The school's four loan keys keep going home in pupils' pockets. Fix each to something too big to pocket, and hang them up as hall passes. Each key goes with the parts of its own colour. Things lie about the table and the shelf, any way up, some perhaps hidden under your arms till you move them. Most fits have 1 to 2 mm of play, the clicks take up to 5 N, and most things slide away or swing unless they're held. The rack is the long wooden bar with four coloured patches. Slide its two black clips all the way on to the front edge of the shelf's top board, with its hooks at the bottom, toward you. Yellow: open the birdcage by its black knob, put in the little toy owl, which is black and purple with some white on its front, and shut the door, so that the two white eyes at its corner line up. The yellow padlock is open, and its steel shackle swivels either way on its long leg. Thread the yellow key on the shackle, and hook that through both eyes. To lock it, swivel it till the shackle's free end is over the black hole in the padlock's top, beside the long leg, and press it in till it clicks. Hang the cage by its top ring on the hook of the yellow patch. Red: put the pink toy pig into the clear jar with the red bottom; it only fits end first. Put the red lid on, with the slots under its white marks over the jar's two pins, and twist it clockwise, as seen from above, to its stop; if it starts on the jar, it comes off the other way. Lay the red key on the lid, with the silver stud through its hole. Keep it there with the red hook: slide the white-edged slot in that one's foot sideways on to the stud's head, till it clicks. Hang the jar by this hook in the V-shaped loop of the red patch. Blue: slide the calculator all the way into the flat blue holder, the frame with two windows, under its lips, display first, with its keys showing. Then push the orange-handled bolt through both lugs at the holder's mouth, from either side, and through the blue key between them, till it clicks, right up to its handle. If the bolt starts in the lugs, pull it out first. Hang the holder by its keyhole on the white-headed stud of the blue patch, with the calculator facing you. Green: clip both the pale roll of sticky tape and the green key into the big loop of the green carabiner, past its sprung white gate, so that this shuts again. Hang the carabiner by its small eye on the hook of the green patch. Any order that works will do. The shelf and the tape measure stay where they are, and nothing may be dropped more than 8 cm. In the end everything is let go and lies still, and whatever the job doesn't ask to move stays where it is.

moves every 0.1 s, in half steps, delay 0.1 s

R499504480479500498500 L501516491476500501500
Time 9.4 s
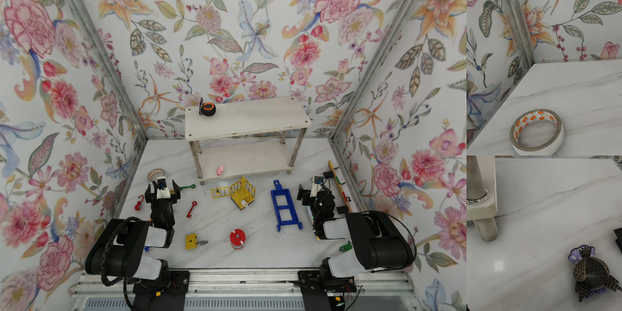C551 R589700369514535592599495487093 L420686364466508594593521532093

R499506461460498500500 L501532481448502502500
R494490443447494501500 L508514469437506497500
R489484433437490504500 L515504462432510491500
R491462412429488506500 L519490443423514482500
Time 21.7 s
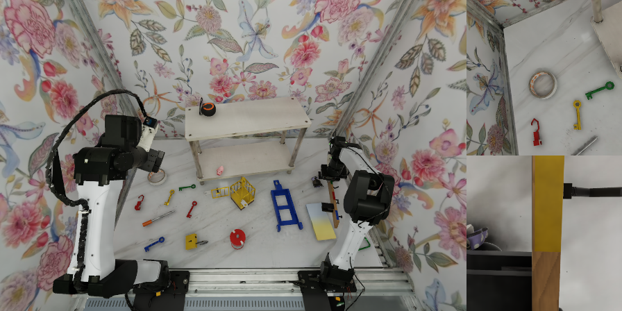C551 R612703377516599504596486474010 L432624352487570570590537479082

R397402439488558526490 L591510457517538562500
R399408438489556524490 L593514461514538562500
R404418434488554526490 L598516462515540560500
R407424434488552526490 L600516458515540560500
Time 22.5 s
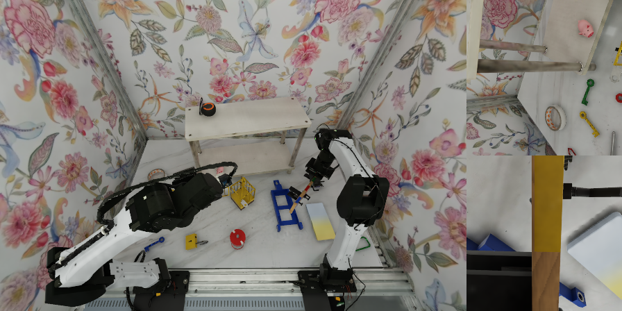C551 R585688366491599490574500433010 L473633332499559581529577444082

R403456433483552529490 L574516465515530550500
R399464428478554533490 L568512466515530546500
R391472418474556536490 L567508468515530546500
R384476414472558539490 L570504467515530543500
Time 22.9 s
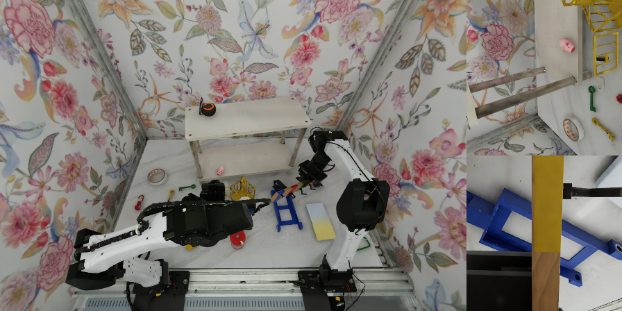C551 R572685359476596485557502418010 L488639325502557582497582443082

R387478413473554537490 L573500467515532543500
R391476418475550534490 L575500466515534543500
R403478426479546532490 L574502465516534544500
R408480429480542530490 L575504466515536546500
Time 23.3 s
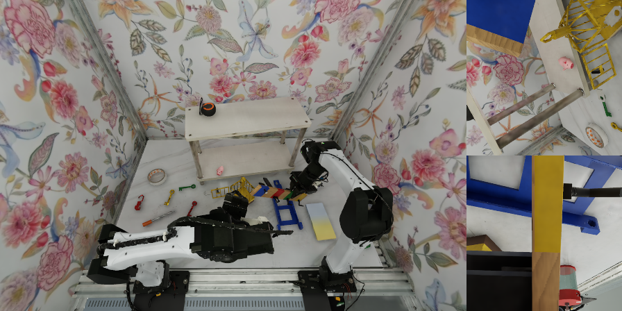C551 R557686345459589479536495407010 L501643318507556583470580448082

R413482428478538529490 L588506462516542549500
R415482429478536529490 L599506460517546550500
R437480451486528524490 L619514461517548543500
R458478472492520519490 L635522463516548537500
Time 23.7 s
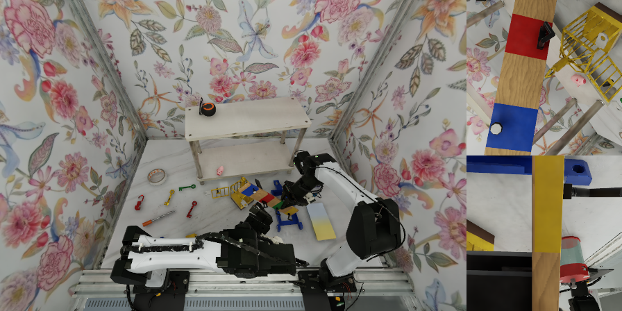C551 R546687334447582478521487403010 L515646311512555582443572460082

R477476492498512513490 L608538500515536532500
R484482492499506512490 L580552531514526526500
R489482488499504509490 L535560564511514519500
R490484486499502509490 L509566588509506516500
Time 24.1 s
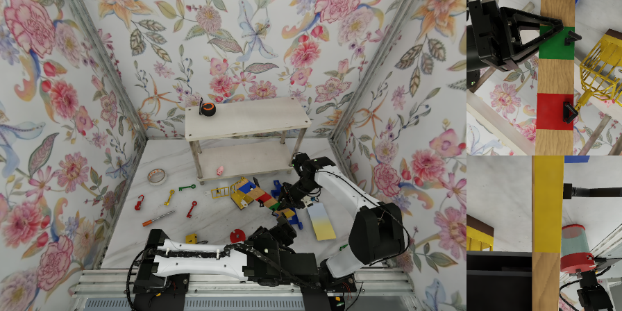C551 R543686334443580480516486402010 L530654311518554582426562476082

R492484487500502507490 L505538561506504506500
R493488488500500507490 L513500528503506495500
R496494492 L521472502503506488500
R498500496 L514474493502506489500
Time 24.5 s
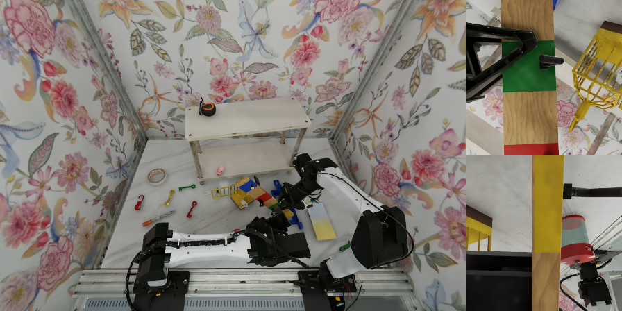C551 R542684332440578481515487402010 L530664322514553583421557477082

L507480493502504494500
L506484492
L503486492
L502490497
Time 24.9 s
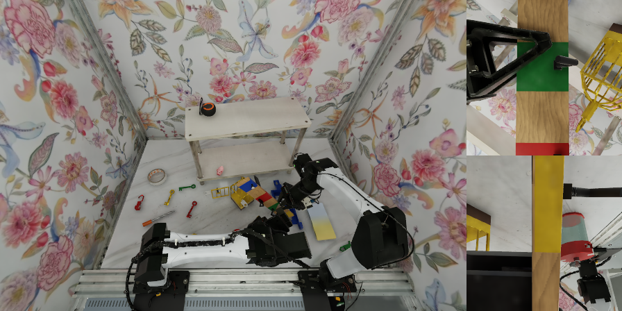C551 R541684332439577481515487402010 L530662321516553583421558478082

L500492500
L499494502
L502494501
L502496501
L502496501
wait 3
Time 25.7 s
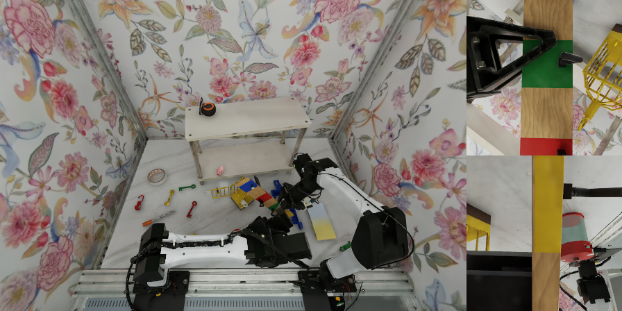C551 R541684332439577481515487402010 L531661321517553583422559479082

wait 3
L509510518
L520516535
L522516532
L519526537
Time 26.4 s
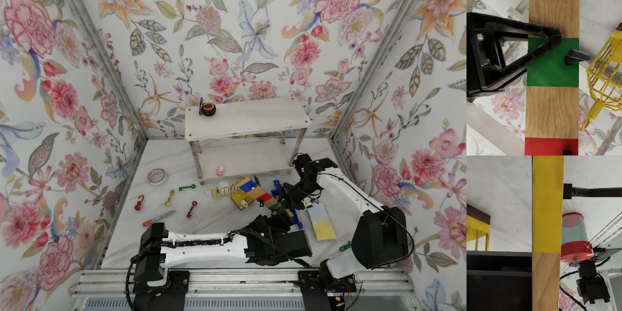C551 R541684332440577480515487402010 L531660323517552584423560479082

L519536532498500503500
L517544533
L513546523498500506500
L511548519497500508500
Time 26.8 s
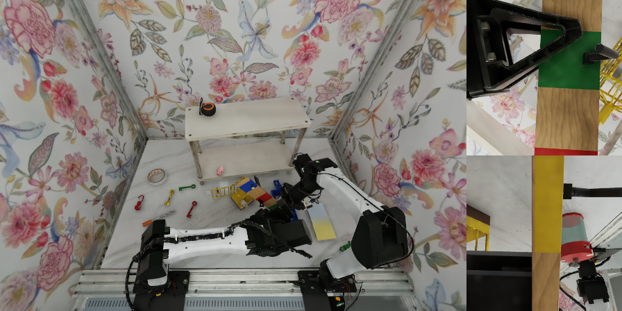C551 R542684332440577480515487402010 L533660328518551584424562478082

L508550517496502509500
L505554518498500511500
L503554521498500511500
L504554519498500511500
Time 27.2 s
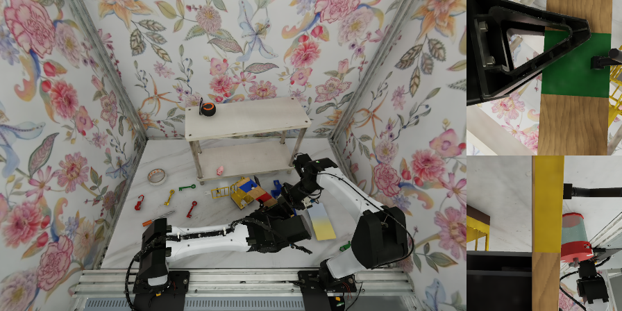C551 R542684332440577480515487402010 L533661330517551584425562478082

L504554519498500511500
L503552517496500509500
L503548509496502509500
L504546505496502509500
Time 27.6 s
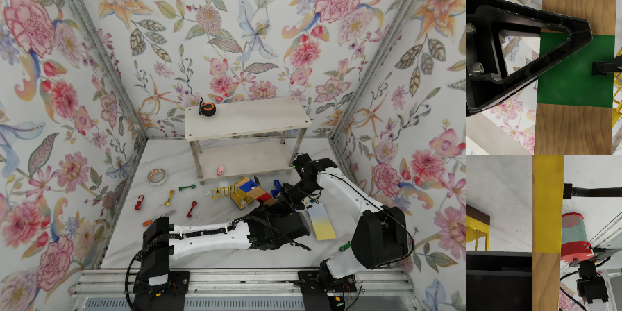C551 R542684332440577480515487402010 L533663332517551585425562478082

L503544502496502509500
L502542504496502509500
L502544504496502509500
L501538503496500509500
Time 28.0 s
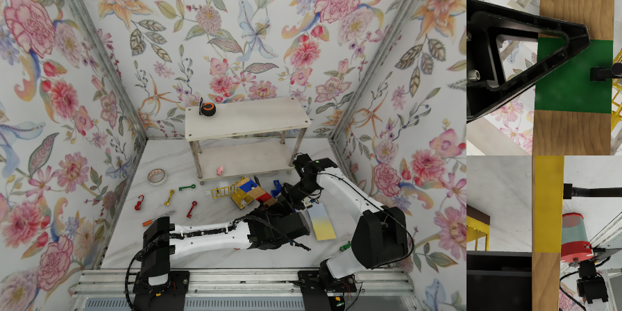C551 R542684332440577480515487402010 L534664333517551584424561478082

L501524503498500506500
L500508500
hold
L498496499
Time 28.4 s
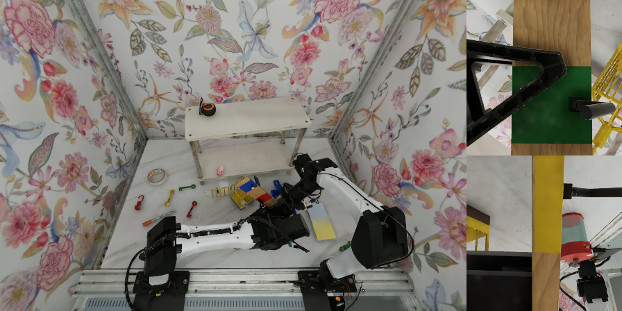C551 R542684332440577480515487402010 L534669333515553584422558477082

L498494499
L498494499
L498494499
L500494500
L498496499
L500496500
L500494500
L497496501
L500494500
L500496500
L500496500
L500496500
L500496500
L500496500
L499496502
L500496500500500500460
L500496500501500498460
L500496500501500498460
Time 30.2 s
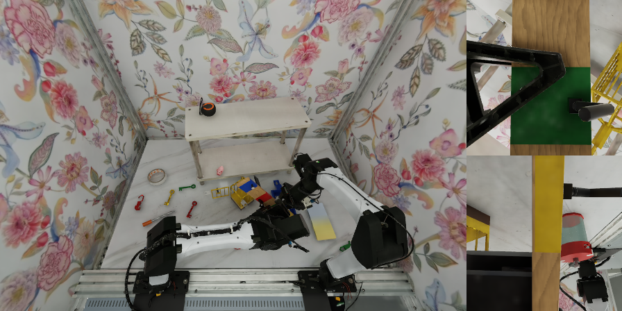C551 R542684332439577480515487402010 L534669333514553583421557477055

L506492502502500494460
L504492501502500494460
L504492501502500494460
L504492501
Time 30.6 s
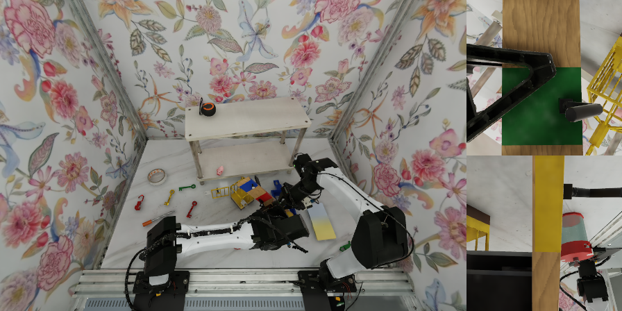C551 R542684332439577480515487402010 L533670333514554583420556477046

L504492501
L503492502
L503492502
L503490502
L503490502
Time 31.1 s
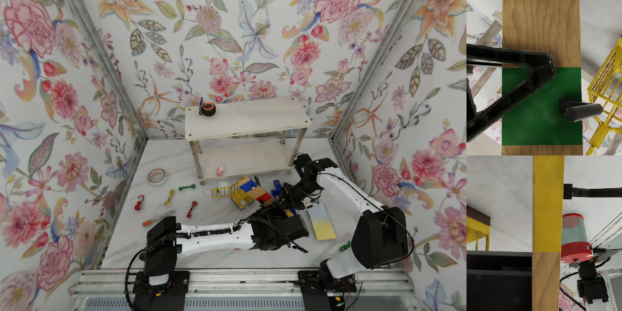C551 R542684332440577480515487402010 L533670333514554583421556477046

L503490502
L503490502
L503490502
L503490502
L503490502
L503492502
R501500491497498498514 L504492501
R503498481494494498514 L504492501
R516482491497496498512 L504492501
R530464505 L491508499499500509490
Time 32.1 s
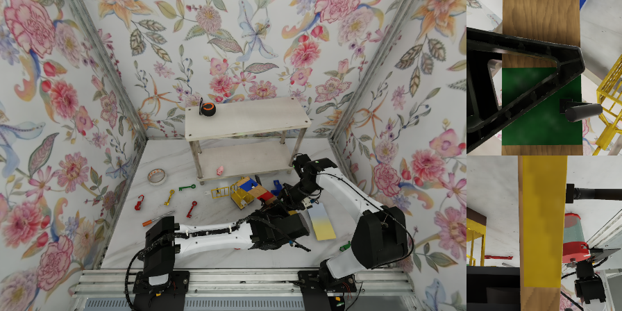C551 R541684331440577478517486402022 L535668333518552584424561478046

R543450522501504498500 L488512499499498512490
R549444528504504498500 L487514498498498513490
R538464515 L487514498498498513490
R523482501 L488514499498498511490
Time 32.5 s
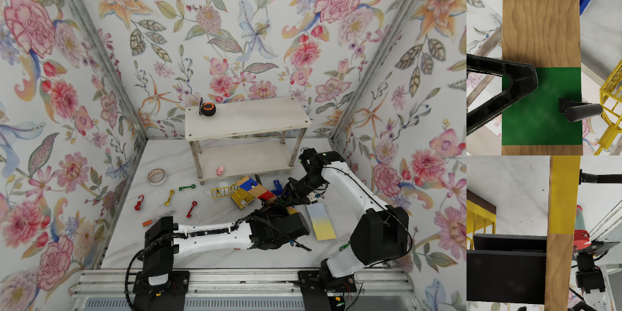C551 R546677334439577481515488402022 L535667333518552584424561478046

R515496496 L493516500499498509490
R513498499 L496514499498500506490
R512498503 L500512500
R511498505 L503512499
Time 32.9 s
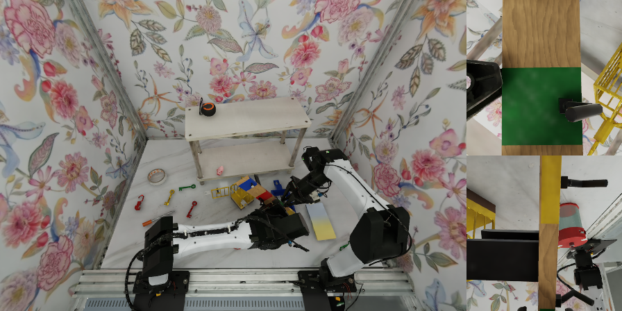C551 R547676334439577479516486402022 L533667333516553584422559478046

R509498504 L503510499
R506498502 L503510499
R505500503 L503510499
L502508501
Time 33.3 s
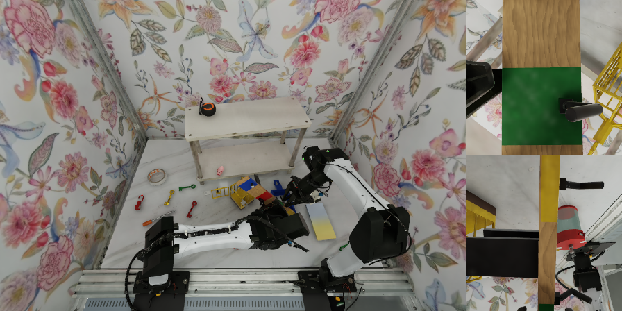C551 R548675334440578479516486402022 L533668333515553584422558478046

L502504501
hold
hold
R518476517518506495500 L484498502498494484490
R536454536535512490500 L466492504499488468490
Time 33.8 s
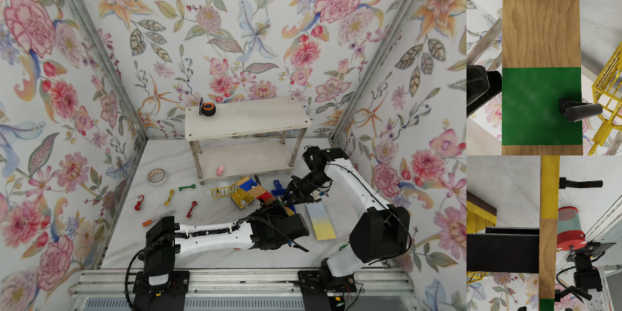C551 R548675334441578480516487402022 L534668333515553584422558477046

R553418554558518488500 L444488508498484460490
R562390563573522488500 L431470514499482454490
R564376566580522488500 L429454520499480447490
R564374569580524488500 L431458521499480444490
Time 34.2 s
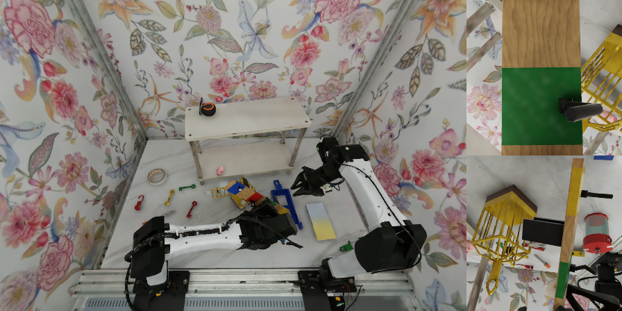C551 R556663342444583506507511401022 L524670335514552584431567471046

R559388563573522488500 L438464524497484443490
R553394561567520489500 L447468525497486443490
R549402556562518490500 L465458532499490444490
R546402554562516490500 L477446535502492443490
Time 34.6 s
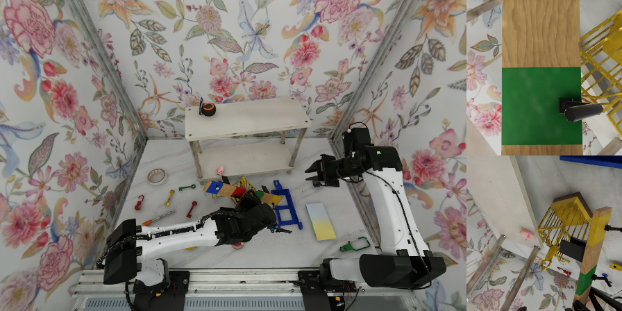C551 R566648349451579537497541409022 L512666340515548586452580464046

R545402551562516490500 L493436539504498447490
R543398550563514489500 L503432538506500451490
R530416542552510491500 L513428538508506455490
R517436533539504492500 L519424537510508459490
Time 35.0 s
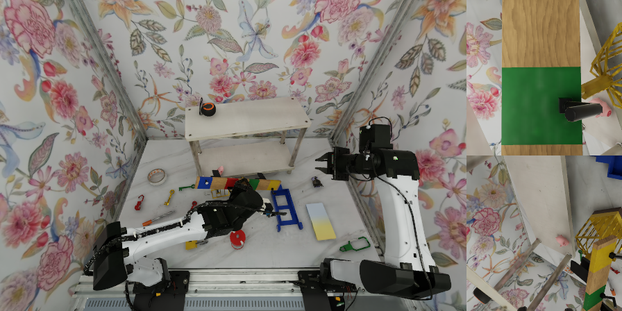C551 R573638353458571556491559419022 L508659347519543588471588463046

R506454523529500496500 L524414535514512461490
R504460519525500495500 L527400535520514463490
R504462519524500497500 L536384536524516463490
R502464518522500496500 L539372538528516461490
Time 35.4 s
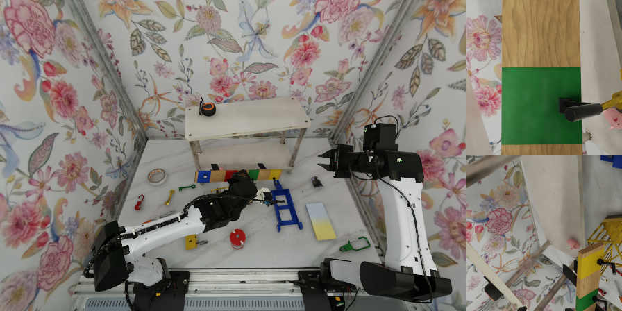C551 R574635355459568560490563423022 L508654354523538590481592466046

R502466516521500497500 L542364542533516462490
R501472513517500497500 L543368548537516462490
R501480510513500499500 L546392554539518471490
R500490507507500497500 L551412558540518476490
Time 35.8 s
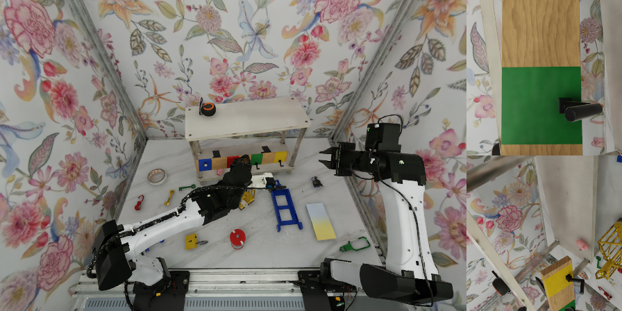C551 R574632356460564566491568428022 L511641361528524593493597477046

R501498506 L556444554538520482490
L561464550536520486490
L549460528530520487490
L533452508524518485490
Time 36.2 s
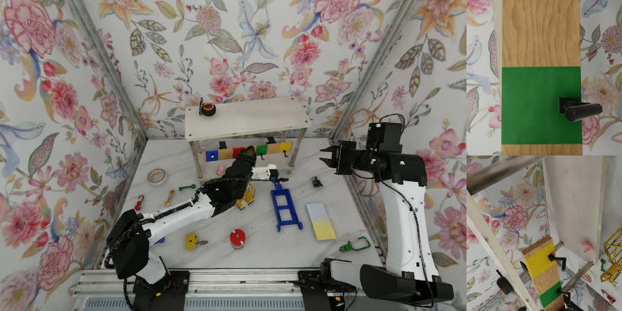C551 R575631357461563567491570430022 L517642371532514594494599488046

L521444494520514484490
L514444490517512485490
L511452491515512488490
L511456491512512489490
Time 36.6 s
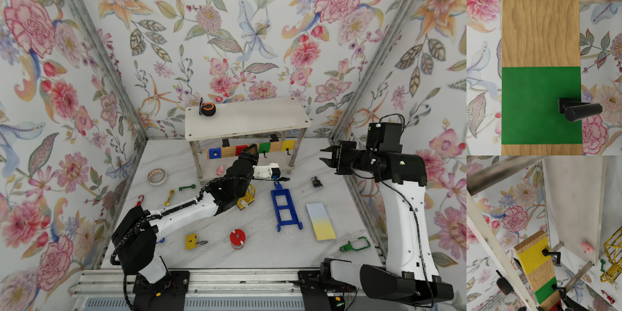C551 R575631357461563568491571430022 L519641373534509594495600492046

L508462491511510491490
L503468492508506491490
L499474494507504493490
L496482495503502495490
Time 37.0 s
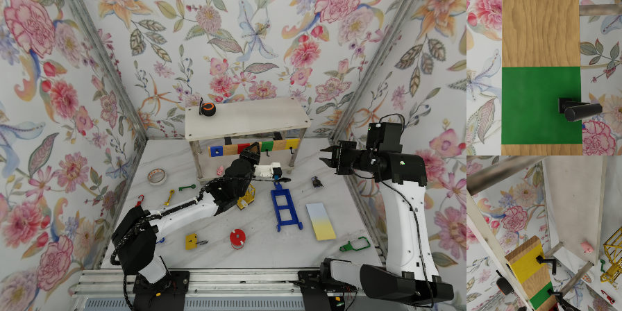C551 R575631357461563568491571430022 L521637372538504592498600496046

L495488497
L496496499
L497504501
L499508502
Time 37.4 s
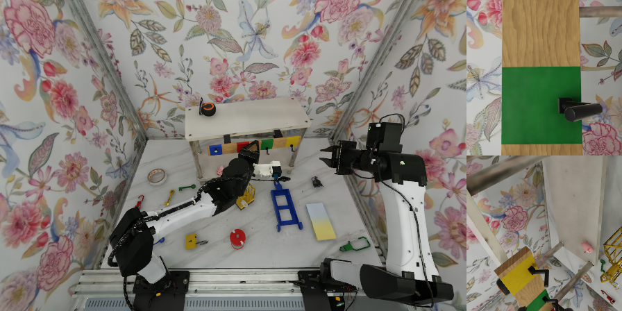C551 R575631357461563567491570430022 L520635372539502592500600498046

L500508500
L500506500
L500506500
L500506500
L500506500
L500506500
L500504500
L502504501
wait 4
